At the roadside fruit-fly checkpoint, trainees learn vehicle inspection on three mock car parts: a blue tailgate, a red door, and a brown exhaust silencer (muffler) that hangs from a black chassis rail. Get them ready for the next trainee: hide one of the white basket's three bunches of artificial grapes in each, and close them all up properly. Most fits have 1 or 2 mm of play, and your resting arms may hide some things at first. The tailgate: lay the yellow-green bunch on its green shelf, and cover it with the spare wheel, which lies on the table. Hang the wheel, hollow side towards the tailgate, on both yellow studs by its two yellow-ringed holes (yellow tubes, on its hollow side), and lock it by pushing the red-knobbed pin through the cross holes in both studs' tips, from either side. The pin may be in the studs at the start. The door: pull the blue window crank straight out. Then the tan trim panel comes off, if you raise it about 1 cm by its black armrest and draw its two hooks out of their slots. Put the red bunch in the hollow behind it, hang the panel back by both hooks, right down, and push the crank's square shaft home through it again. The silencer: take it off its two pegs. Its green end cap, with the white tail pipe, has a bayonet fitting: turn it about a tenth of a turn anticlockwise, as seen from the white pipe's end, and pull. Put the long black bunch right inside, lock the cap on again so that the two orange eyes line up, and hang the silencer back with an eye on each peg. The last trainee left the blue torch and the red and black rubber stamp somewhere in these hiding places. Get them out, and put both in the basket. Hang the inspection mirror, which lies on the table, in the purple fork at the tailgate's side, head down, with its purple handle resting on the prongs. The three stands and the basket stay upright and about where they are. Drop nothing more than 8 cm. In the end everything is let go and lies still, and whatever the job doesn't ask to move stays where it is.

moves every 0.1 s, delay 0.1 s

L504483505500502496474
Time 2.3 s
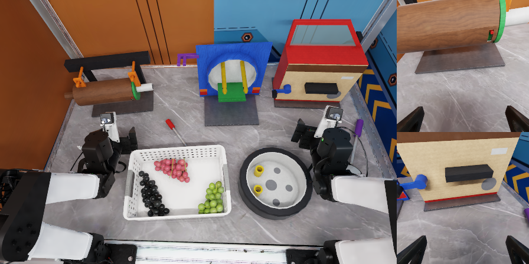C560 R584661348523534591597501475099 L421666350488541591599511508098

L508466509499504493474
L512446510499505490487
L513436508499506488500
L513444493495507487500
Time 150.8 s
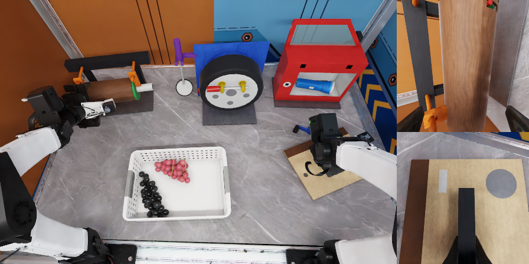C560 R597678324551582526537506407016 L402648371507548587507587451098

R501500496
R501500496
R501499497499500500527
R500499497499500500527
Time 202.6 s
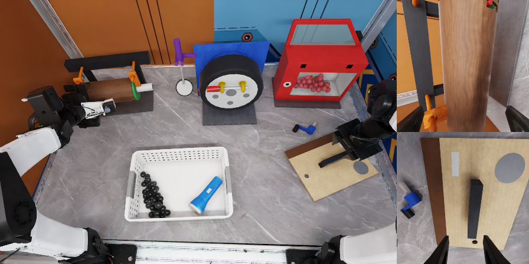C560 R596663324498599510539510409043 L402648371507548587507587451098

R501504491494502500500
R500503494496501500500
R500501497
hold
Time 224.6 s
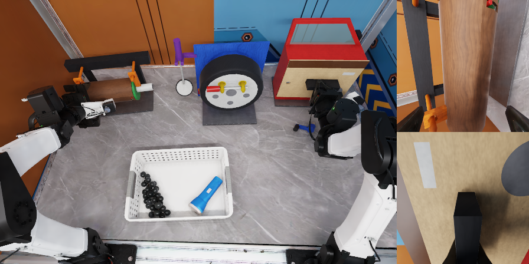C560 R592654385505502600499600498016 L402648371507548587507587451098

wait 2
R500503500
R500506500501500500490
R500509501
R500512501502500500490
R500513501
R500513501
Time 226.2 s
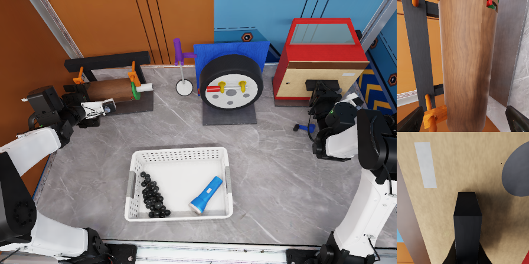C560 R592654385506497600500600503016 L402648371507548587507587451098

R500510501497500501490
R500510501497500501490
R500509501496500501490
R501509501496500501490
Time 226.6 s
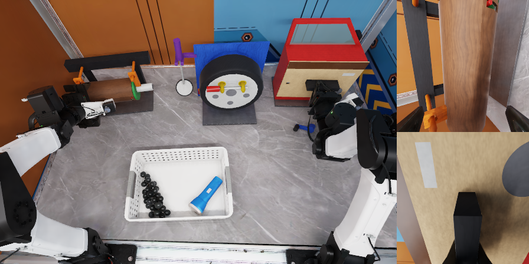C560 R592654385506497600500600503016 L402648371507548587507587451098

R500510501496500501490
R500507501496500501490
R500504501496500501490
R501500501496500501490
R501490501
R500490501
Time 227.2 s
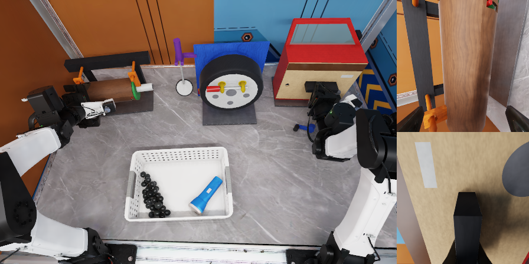C560 R592656385506500600499600500016 L402648371507548587507587451098

R500490501
R500490501
R500490501
R500490501
R500490501
R500490501
R500491501
R500491501
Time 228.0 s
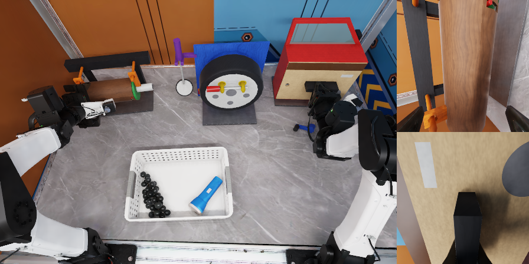C560 R592656385506503600499600497016 L402648371507548587507587451098

R500491501
R500491501
R501491501
R500491501
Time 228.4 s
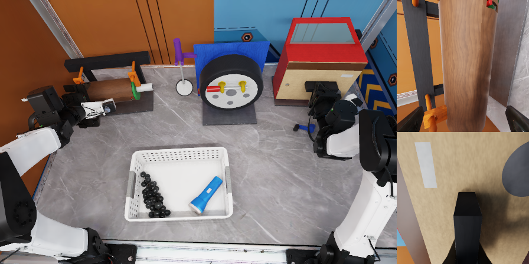C560 R592656385506503600498600497016 L402648371507548587507587451098

R500492501
R500492501
R500492500
R500492501
R500492501
R500492501
R500493500
R500493500
R500494500
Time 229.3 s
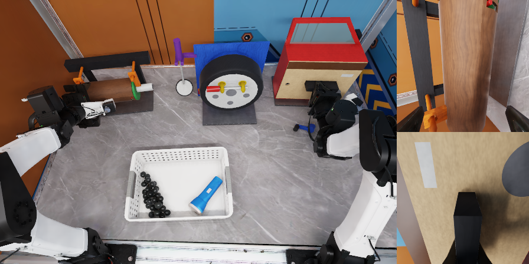C560 R592655385505503600498600497016 L402648371507548587507587451098

R500496499
hold
R500503498
R500503498
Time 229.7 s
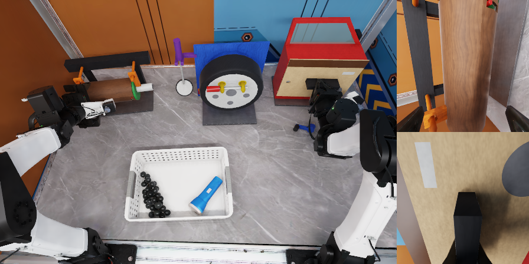C560 R592653386506501600498600499016 L402648371507548587507587451098

R500502498
R500504499
R499505499
R499507500
R500509500
R500512499
R500514499
R500514499
R501514499
R501514499
R500514499
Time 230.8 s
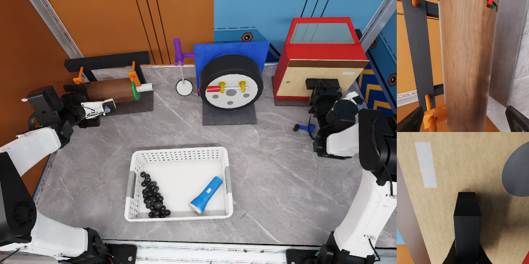C560 R592653386506499600499600501016 L402648371507548587507587451098

R500514499
R500514499
R500514499
R500513499
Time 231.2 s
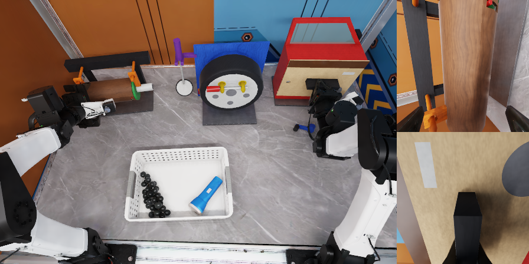C560 R592654386506497600499600503016 L402648371507548587507587451098

R500513499496500500490
R500512500496500500490
R500512500496500500490
R500512500496500500490
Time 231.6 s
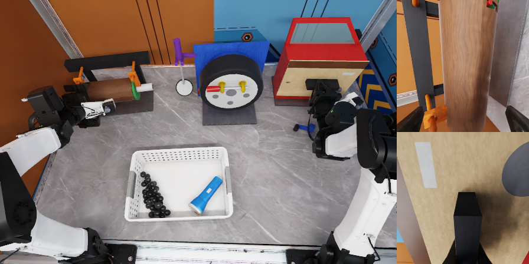C560 R592654386505497600499600503016 L402648371507548587507587451098

R500511500496500500490
R500511500496500500490
R500510500496500500490
R500509501495500500490
R500508501495500500490
R500506501495500500490
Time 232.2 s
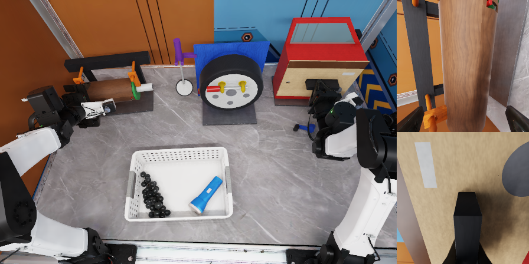C560 R592654386506497600499600503016 L402648371507548587507587451098

R502505501494500501490
R502504501494501501490
R502504501494500501490
R500504501494500501490
R501504501494500501490
R500504501494500501490
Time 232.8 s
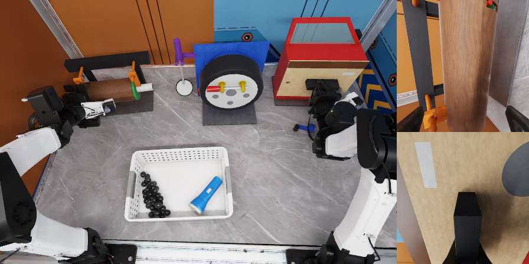C560 R592654386506497600500600503016 L402648371507548587507587451098

R500504501495500501490
R500504501495500501490
R500495501
R500495501
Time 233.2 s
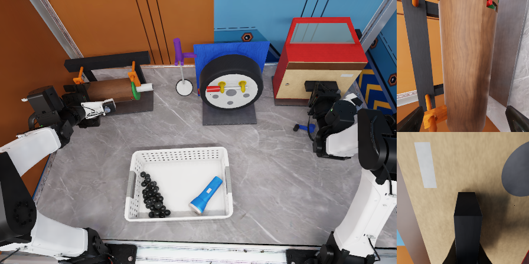C560 R592656386506503600499600497016 L402648371507548587507587451098

R500496501
R500496501
R500495501
R500496501
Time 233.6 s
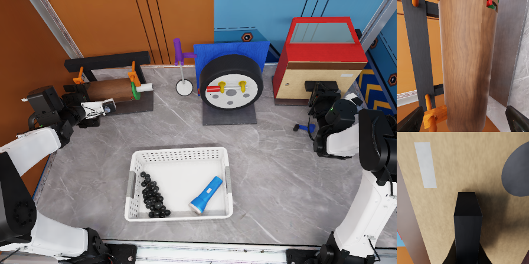C560 R592656386506504600499600496016 L402648371507548587507587451098

R500496501
R500496501
R500496501
R500496501
R500496501
R500496501
R500496501
R501496501
R500496501
R500498501503500500490
R500500500503500500490
R500501500504500500490
R500502501505500500490
R500502501505500499490
R501502500504500499490
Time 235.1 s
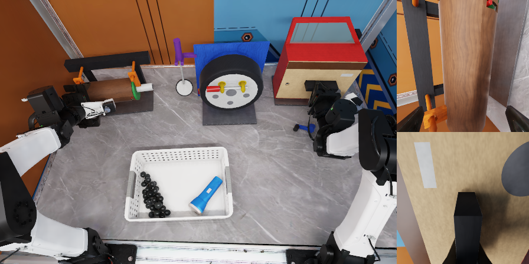C560 R592656386506502600499600498016 L402648371507548587507587451098

R500502499503500499490
R500502499
R500502499
R500502499
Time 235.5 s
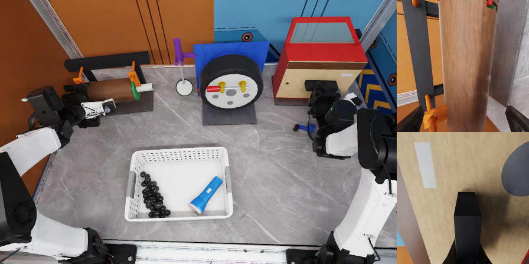C560 R592656387506501600498600499016 L402648371507548587507587451098

R500502499
R500502499
R500502499
R500502499
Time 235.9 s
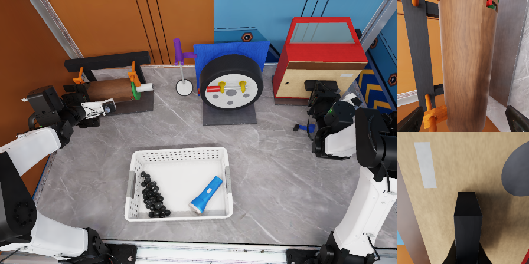C560 R592656387506499600499600501016 L402648371507548587507587451098

R500502499
R500502499
R500502499
R500502499
R500502499
R499502499
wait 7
R500501499500500500527
R500501499499500500527
R500501500500500500522
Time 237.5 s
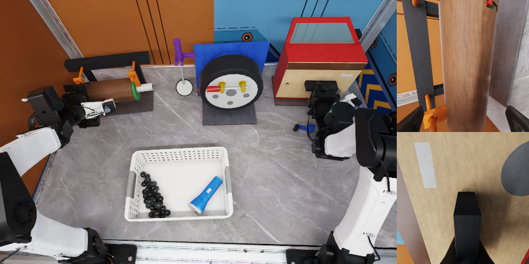C560 R592657386506499600499600501031 L402648371507548587507587451098

R501498502
R501497502
R500497502
R500497502
R500497502
R501497502
R500497502
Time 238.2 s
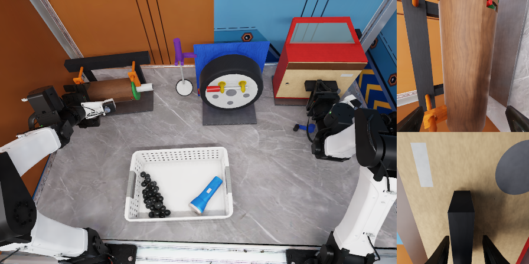C560 R592657386506500600499600500042 L402648371507548587507587451098

R500498501
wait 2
R500498488
R500496475
R499499463
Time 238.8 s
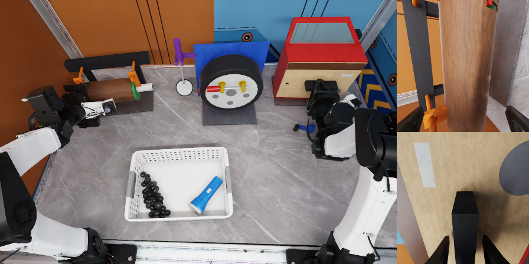C560 R592659384506501600499600499042 L402648371507548587507587451098

R499493459
R500490472
R500488485
R500482495504499500500
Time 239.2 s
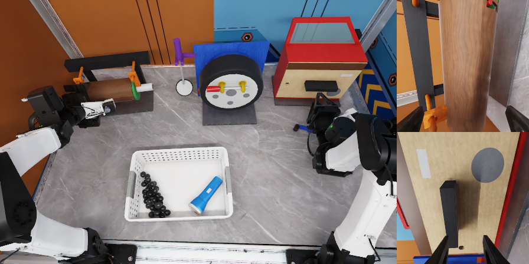C560 R591661375506503600499600497042 L402648371507548587507587451098

R500482496504499500500
R500484496504499500500
R501486496503500500500
R501489497
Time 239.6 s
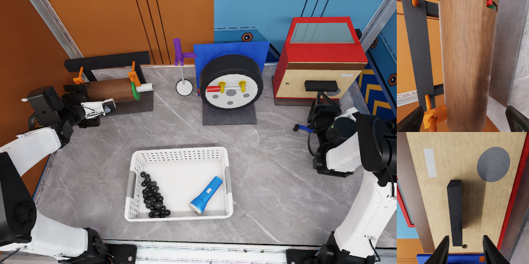C560 R591659374506501600499600499042 L402648371507548587507587451098

R500493498
R500498499
hold
R500502500
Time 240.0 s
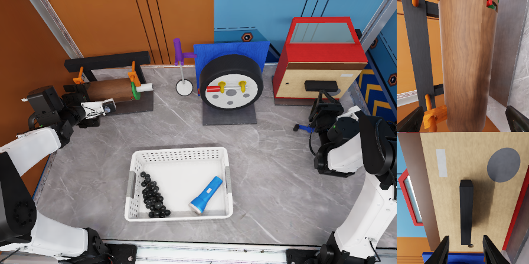C560 R591656374506499600499600501042 L402648371507548587507587451098

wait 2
R483503492491503496500
R466504483482506492500
R456507469475508484500
R454513462471509478500
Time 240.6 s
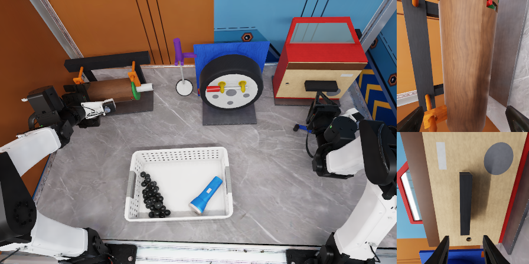C560 R581653369507507600503600493042 L402648371507548587507587451098

R470529458468509469500
R482542457466507463500
R489544462468502457500
R491539467470497455500
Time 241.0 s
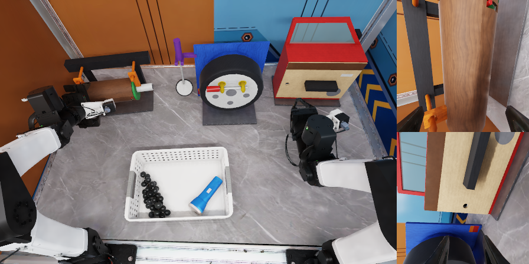C560 R568654358513526596529591471042 L402648371507548587507587451098

R494534474473495454500
R496531477475494453500
R501531481476496453500
R505530484477497453500
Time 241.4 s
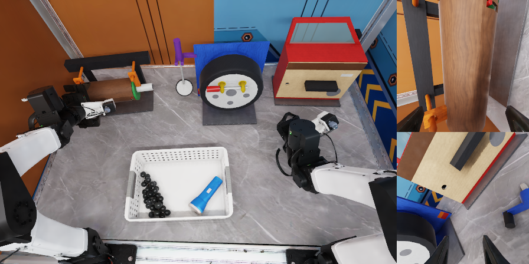C560 R565663351520541589563564457042 L402648371507548587507587451098

R511531487478500453500
R515534488478503452500
R518533486478504452500
R519527486480505452500
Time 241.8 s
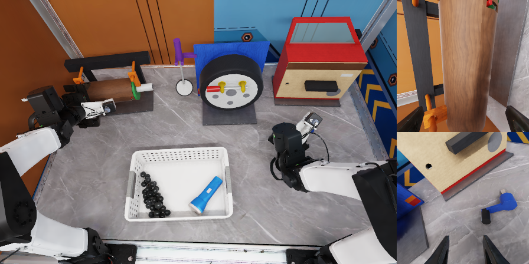C560 R566672348536546581582524449042 L402648371507548587507587451098

R516515490486504465500
R512507494491504477500
R508501496495503486500
R505501498496502490500
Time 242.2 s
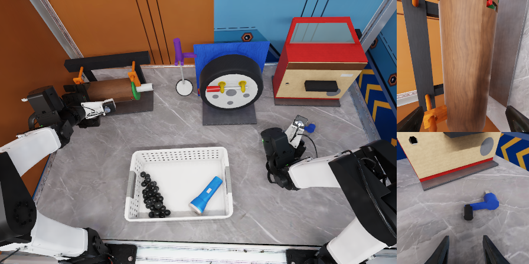C560 R569674346549543576584499446042 L402648371507548587507587451098

R503503498496502492500
R502504498496501494500
R501504498497501495500
R501504498497501497500
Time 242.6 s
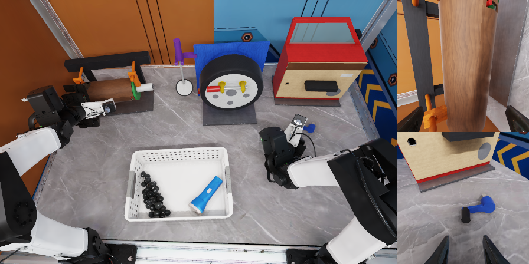C560 R570674346552542574584494445042 L402648371507548587507587451098

R500503498
hold
hold
hold
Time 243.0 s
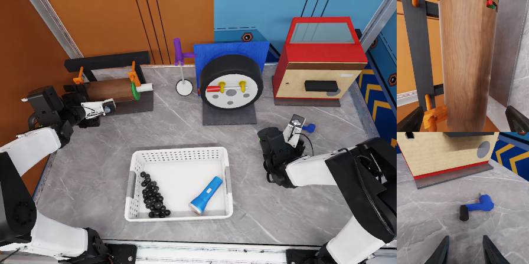C560 R570675345553543573583491445042 L402648371507548587507587451098

hold
hold
R506505511501498501500
R513511521501497501500
R517515532502495501500
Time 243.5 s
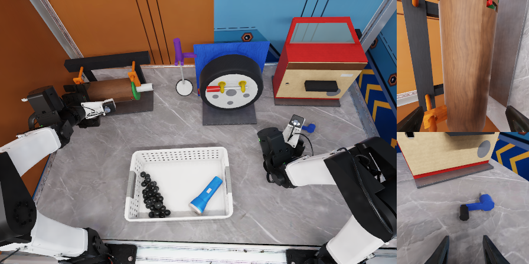C560 R571677347553543573583490445042 L402648371507548587507587451098

R519513540503493502500
R508502533505492503500
R499499520503492502500
R494499508501493501500
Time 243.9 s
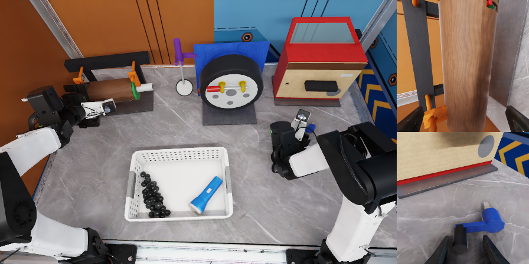C560 R578681355553542574583491445042 L402648371507548587507587451098

R495499505500494501500
R496500504501496501500
R497500503501496501500
R498500502501497501500
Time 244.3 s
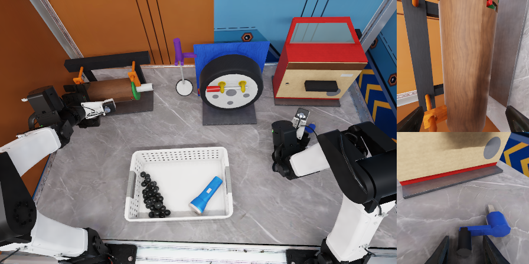C560 R577680356549542576586492449042 L402648371507548587507587451098

hold
hold
R501502498
R502501498499501500460
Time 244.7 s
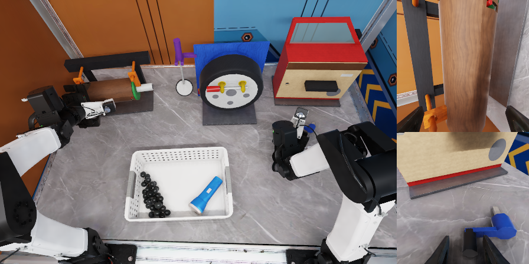C560 R576680357547542578587493451042 L402648371507548587507587451098

R502501499499501500460
R502501499499501500480
R501502499499500500485
R501502499499500500485
